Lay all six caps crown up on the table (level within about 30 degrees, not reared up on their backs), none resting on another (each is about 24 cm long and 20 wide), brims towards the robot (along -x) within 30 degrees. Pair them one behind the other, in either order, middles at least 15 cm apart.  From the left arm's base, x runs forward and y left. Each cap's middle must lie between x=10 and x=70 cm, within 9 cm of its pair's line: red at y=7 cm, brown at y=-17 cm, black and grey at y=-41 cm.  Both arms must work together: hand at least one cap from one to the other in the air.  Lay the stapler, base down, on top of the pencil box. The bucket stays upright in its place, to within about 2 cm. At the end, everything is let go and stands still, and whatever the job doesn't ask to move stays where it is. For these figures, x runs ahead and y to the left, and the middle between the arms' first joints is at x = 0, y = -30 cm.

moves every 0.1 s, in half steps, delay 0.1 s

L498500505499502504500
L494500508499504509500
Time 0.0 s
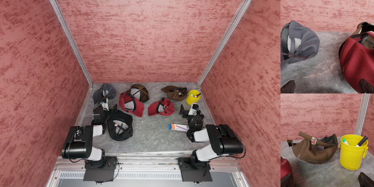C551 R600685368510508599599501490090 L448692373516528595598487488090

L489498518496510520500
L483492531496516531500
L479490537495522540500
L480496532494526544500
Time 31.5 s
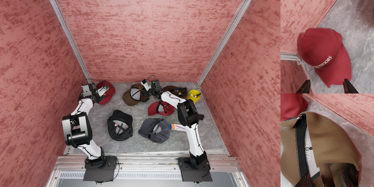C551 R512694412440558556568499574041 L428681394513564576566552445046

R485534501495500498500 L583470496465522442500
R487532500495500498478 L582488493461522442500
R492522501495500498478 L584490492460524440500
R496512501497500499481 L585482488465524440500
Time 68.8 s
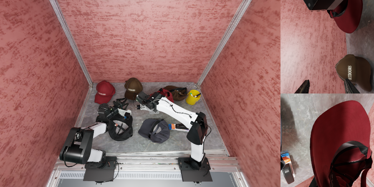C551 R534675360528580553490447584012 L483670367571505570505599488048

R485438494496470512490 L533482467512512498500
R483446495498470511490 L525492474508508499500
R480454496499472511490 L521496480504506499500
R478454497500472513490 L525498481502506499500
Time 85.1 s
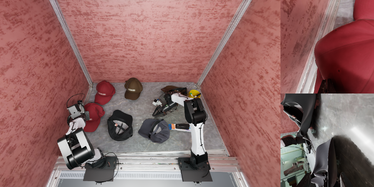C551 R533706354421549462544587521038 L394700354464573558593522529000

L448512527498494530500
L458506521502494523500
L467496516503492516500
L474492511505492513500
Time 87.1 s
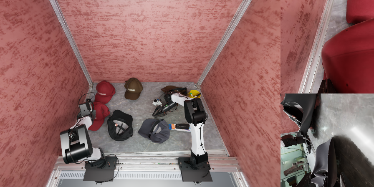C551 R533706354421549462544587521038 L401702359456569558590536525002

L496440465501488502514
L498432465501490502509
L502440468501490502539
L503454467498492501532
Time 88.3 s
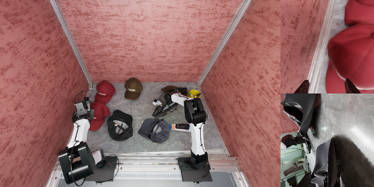C551 R533706354421549462544587521038 L404688352458570558590535524050

L487488500504494505500
L487490500503494503500
L489492499503496503500
L492494501
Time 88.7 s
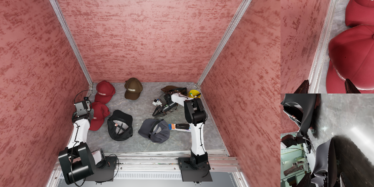C551 R533706354421549462544587521038 L404687352457569558590535525050

L494494502
L496498501
hold
hold
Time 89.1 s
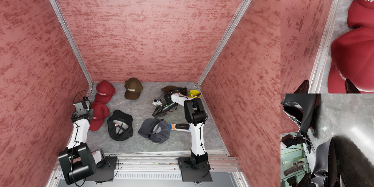C551 R533706354421549462544587521038 L403686352455568559589536526050

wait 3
L502504499
L502504499
L502504499
L502504499
R493504498 L511502501501502496500
R485506494 L520498502506506492500
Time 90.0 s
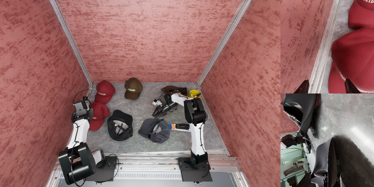C551 R533706354421549462544587521038 L402686353455567559589536527050

R469516485499498498500 L544496504511514482500
R452522478 L567496504515520469500
R448522478 L590502503515526459500
R450520484 L604510500513528453500
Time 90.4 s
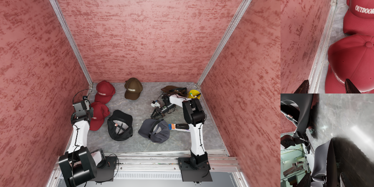C551 R529709351423550460545587521038 L406682353461564566592530525050

R462512494 L613512497510532450500
R471506502 L619510495509534446500
R481500507 L620506492509534446500
R487496506 L621506490506534445500
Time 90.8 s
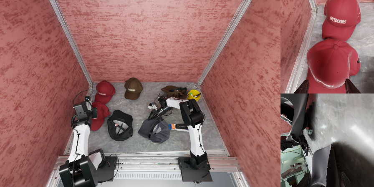C551 R524713349423551461546586521038 L419680354483563576598510514050

R491494505 L622504485506536445500
R492494501 L617500485504536446500
R494492500 L617496483504538446500
R493492498 L618492480503538446500
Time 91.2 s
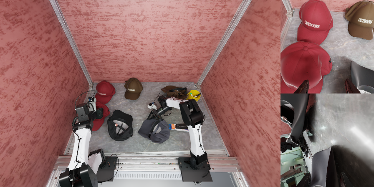C551 R524713350423551462546586521038 L434677353508558581599488499050

R493494498499500503481 L617488478503540448500
R495496498499500503481 L616484479503542448500
R495500498498500501482 L612478480504542450500
R497500497498500501492 L610472481506544449500
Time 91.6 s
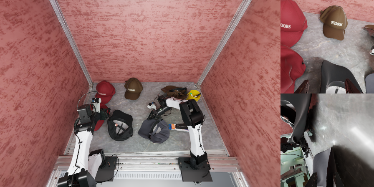C551 R523712349423550462546586522018 L449674351533550580593468481050

R497500497498500501491 L608464482506544451500
R497500497500500500495 L604458481507546453500
R497502497500500500491 L600452482507546453500
R496500499501500502493 L598452483506548456500
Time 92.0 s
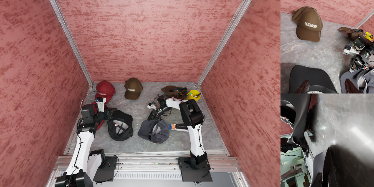C551 R522712349423550462546586521007 L461670350554539574581453465050

R496492499501500502494 L595454482504550456500
R498482501501500502494 L592454479502550457500
R498458501501500502494 L586450474501550460500
R498436501 L585446471501552461500
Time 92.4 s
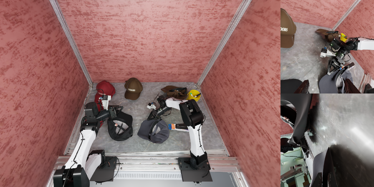C551 R522712349422550462546586522007 L474662348575523562562441448050

R500416500 L582446467499552466500
R500404500500500500494 L579450464498552469500
R503402497504498501494 L570456465498548475500
R506404492506496500494 L561460468499542479500
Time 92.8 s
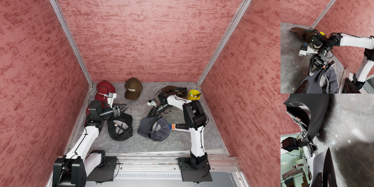C551 R522700350422551464544586525007 L487654345591507542535433435050

R507408491515494501494 L552466473499534485500
R510412492522494503494 L545470478500528487500
R514412493531492504494 L539476484499522492500
R516412497540492505494 L535482490498516494500
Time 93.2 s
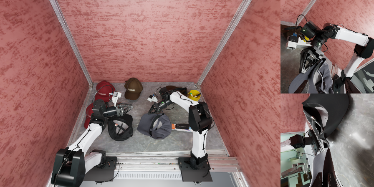C551 R522686349421551467541585533007 L495650342596500528520430431050

R515414501545492508494 L530486494499512496500
R517414505548494509494 L525490498499508496500
R515416507546494510494 L517496500497506499500
R514416510548494511494 L511498502
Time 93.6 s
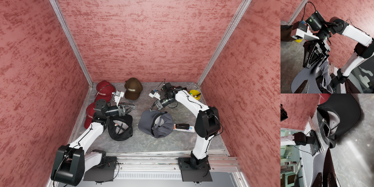C551 R523673348419552474535579550007 L498648341597498523516431430050

R515414514548494511494 L508498504
R518414515549494513494 L508500504
R517410518549494513494 L508502504
R513412514549496513494 L507502502
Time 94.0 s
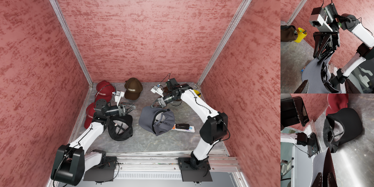C551 R524658348416551483526566570007 L499648341597498523515431429050

R511438513535496509494 L507502502
R508444512533496510494 L504502501
R508448516531496510494
R507446514529498511494
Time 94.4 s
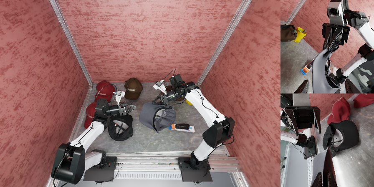C551 R525648348413549489521554581007 L499648341598498522514430430050

R505450513527498510494
R503448514527498510494
R503452514525498510494
R501458516523498511494
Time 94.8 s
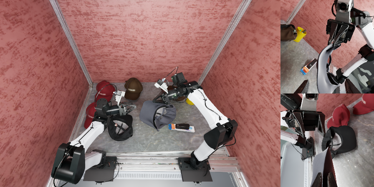C551 R526643348412547493518547586007 L499648341598498522514430430050

R503460514520498510494
R503460514520498510494
R503464514518498509494
R503464514520498508494
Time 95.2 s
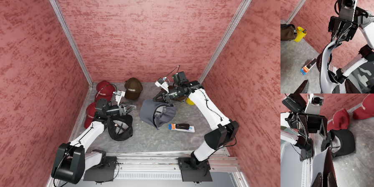C551 R526641348411546494516544588007 L499648341598498522514430430050

R503462514520498508494
R503464514518498509494
R503470514515500507494
R505476513513500506494
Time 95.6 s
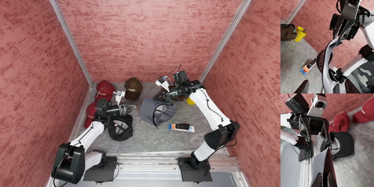C551 R526638348410544495514540591007 L499648341598498522514430431050

R503478514513500506494
R503480514510500505494
R503480514510500505494
R502482512510500505494
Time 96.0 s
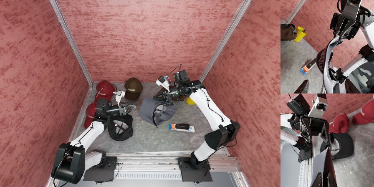C551 R526637349410543496514538591007 L499648341598498522514430431050

R501492508505500502494
R499500504
hold
hold
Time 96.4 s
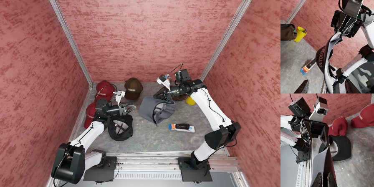C551 R526635350409542497513535593007 L499648341598498522514429431050

R501502502 L501504497499498498500
R502500499 L505508496496498495500
L514516491494494489500
L522530490490490482500
R500504500 L535530496488488483500
R500504500 L538514506492488484500
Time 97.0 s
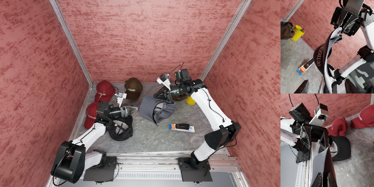C551 R526634350409542498513535593007 L503652339598496522511426434050

R500504500 L534496514499486485500
R500504500 L519494512502486489500
R500506500 L513496513501488491500
R500504500 L511496513502490493500
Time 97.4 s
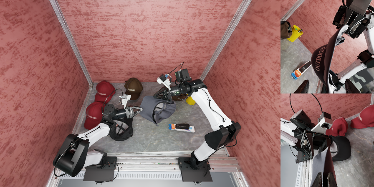C551 R526634350409542498513535593007 L509652340597491524509423437050

R500504500 L514500510501492496500
R500504500 L514498510501494497500
R500504500 L511492509503494497500
L512490511503494497500
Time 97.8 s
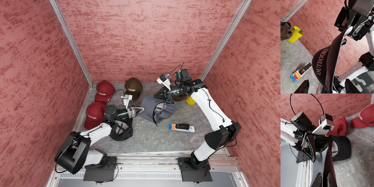C551 R526634350409542497513535593007 L512653340596491526509422438050

L514492510503496497500
L509492507504496499500
L503492508504496499460
L500492506506496498460
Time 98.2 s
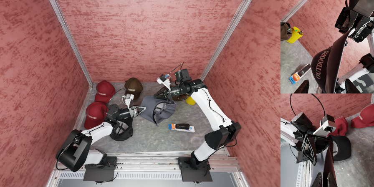C551 R526634350409542497513535593007 L514653341596490526509422438040

L499494504504496499470
L498500505502496499490
R499498496 L496496501506496498492
R499498496 L496496501506498498492
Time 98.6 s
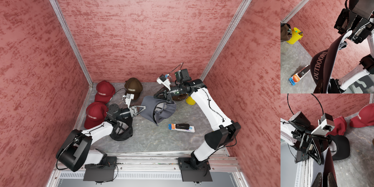C551 R526635350410543498514534593007 L515653342596490527510422438009

R499498496 L496496501504498499492
R499498496 L496496501
R499498496 L497496499
R499498496 L497496499
R499498496
R499498496
R499498496
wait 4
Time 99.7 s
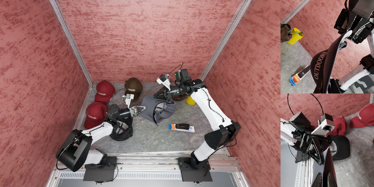C551 R526635350410543498514534593007 L515653342596490528510422438009

hold
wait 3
R499500498501498502528
R499500498501500502528
R501504502501502497520
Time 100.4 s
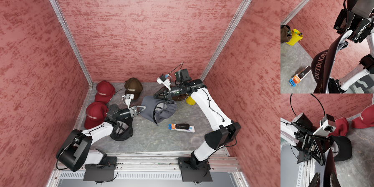C551 R526634349408540495511536592023 L515652342595488527509424436009

R504512511504506492500 L501508502
R505512513507506491500 L501510502494500502493
R505512513507506491500 L501508502494500502493
R513508513506506492500 L501508502494500502493
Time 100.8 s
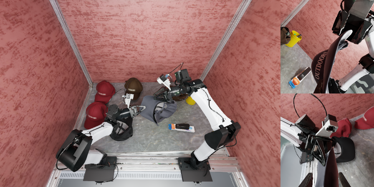C551 R526633349408539494510538592033 L515651341595487527509425435009

R520500510506504494500 L503508501494500502493
R546482503507500495500 L503510503497500503493
R566464500512498498500 L505510507501498504493
R560466496512496498500 L505506507
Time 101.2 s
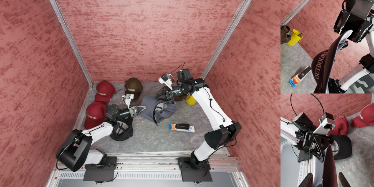C551 R530632350409542498514535593033 L515652342595489527509424436009

R538472474515486499500 L508512516511496509493
R517476456519478500500 L512520528517492513493
R497472444530472500506 L516530541526488521493
R487468437537470502506 L520534550534484526493
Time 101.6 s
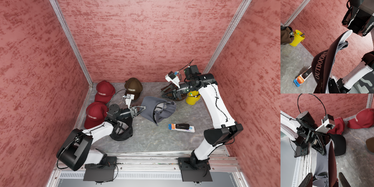C551 R537627349410544499511525596034 L515654343595491529514427433009

R477468434544468504508 L520536557542482530493
R476462430550468504505 L522540556545482533493
R483460432554470504508 L523542555546484535493
R488468441554474504505 L523544553547484537493
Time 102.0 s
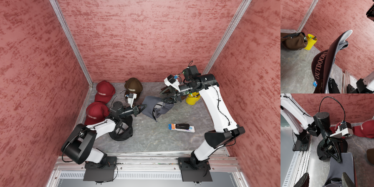C551 R533623340410543494496506600044 L517660351593499536529443423009

R492480452552476503500 L523542553547486537493
R493488462551476501500 L520540552547486539493
R494490470549478500500 L520538552547486539493
R495492474547480501500 L518538551548486541493
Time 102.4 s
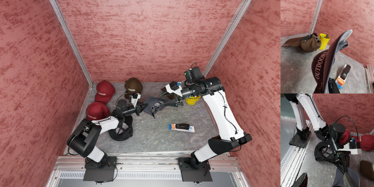C551 R532619332410543493484482597048 L520667358590508543543466416009

R495492474540482501500 L518536551548486541493
R496490476536484500500 L516536552546486541493
R495490480532486500500 L516534552546486541493
R496492482528488501500 L514532552544486542493
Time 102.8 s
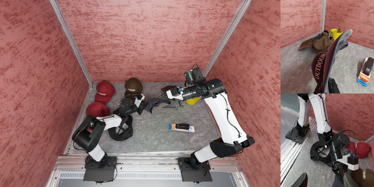C551 R531618328410544492475466591048 L521674365584515551553494415009

R497490484523492500500 L513528550544486542493
R499488484522492501500 L513526550544486542493
R498492488515494501500 L513522549542488543493
R499496492511496501500 L513520549542488543493
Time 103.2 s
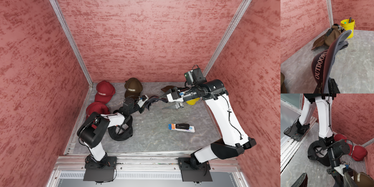C551 R531617326411544492472458586048 L522678371578520559557518420009

R498496494508498499500 L514516546542488543493
R499496496508498499500 L514516546542488543493
R501496496506498500500 L518514545540488543493
R501496496506498500500 L518510545541488545493
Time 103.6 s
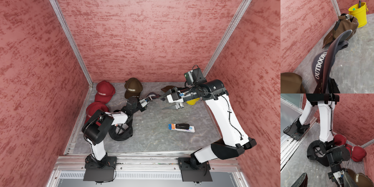C551 R531617326411545492471456585048 L523682378569524569554547430009

R501496496 L519506542541490545493
R501496496 L518504540541490545493
R501496496 L522504539539490546493
L524502538537492546493
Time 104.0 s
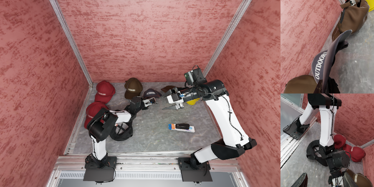C551 R531617325411545493470454584048 L525683383561524575545568442009

L528500537537492546493
L529498534537494546493
L532504531538494548493
L534506531538494548493
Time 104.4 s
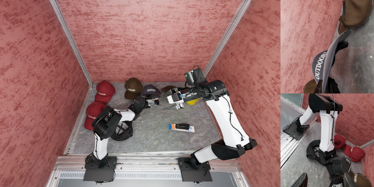C551 R531617325411545493470454583048 L528683389553523582527587459009

L537516527535496547493
L537520527537496544493
L531540523531496536493
L527558518529496528493
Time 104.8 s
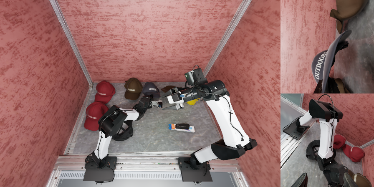C551 R531617325411545493470453583048 L533688393547522586505596472009

L522556514524498519493
L516558503509498514493
L509558495495500510493
L505564490487500511493
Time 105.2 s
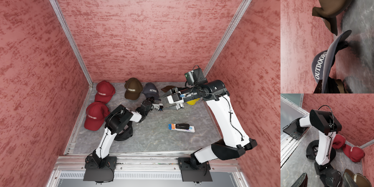C551 R531617325411545493470453583048 L535696394544520588494598481009

L501580485477500514514
L500594481472500516508
L497602478466500518505
L498592477469500515500
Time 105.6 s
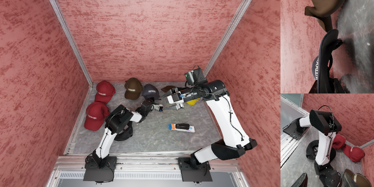C551 R531617325411545493470453583048 L534699394543525587491597477018

L500586477471500514500
L501578478474500511500
L498574477476500510518
L495578474475500513518
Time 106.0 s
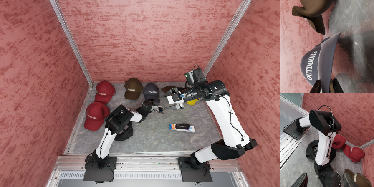C551 R531617325411545493470453583048 L534704392541532585488595470020

L495572474476502510510
L497564473479502507500
L498556475483502506500
L499548479487500505500
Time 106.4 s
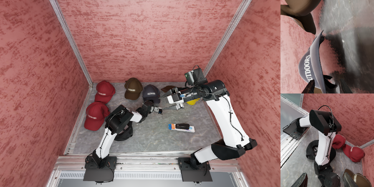C551 R531617325411545493470453583048 L532708391540539583484592464033

L502540482488500502500
L505536483490500501500
L505536483490502501500
L505534483490502501500
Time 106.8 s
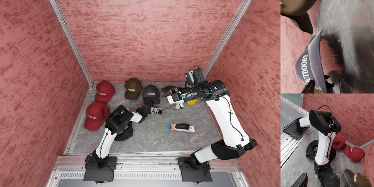C551 R531617325411545493470453583048 L532710390539541582483591463033

L504532486490502501500
L501528491492500503500
L500522494
L499512496
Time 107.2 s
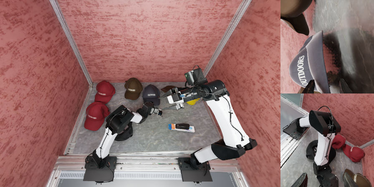C551 R531617325411545493470453583048 L533713388539544581482590460033

hold
L501496502
L501494502
L501496502
L501496502
L501496502
L501496502
L501496502
L501496502
L501496502
L495494485501500497506
L485494469501500497506
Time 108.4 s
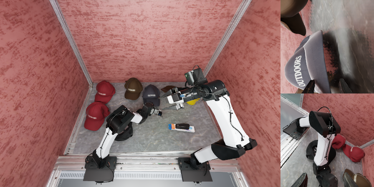C551 R531617325411545493470453583048 L532714388539545580482589459033

L477488451
L478462444505500496500
L471430466496494489500
L466406493488488483500
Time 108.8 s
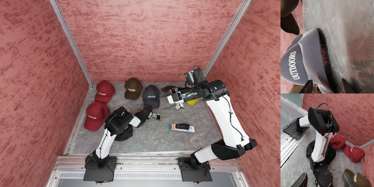C551 R531617325411545493470453583048 L528718379539549578479587456039

L471402514487486481500
L455430518478482478500
L444466515467478478500
L433488508458476476500
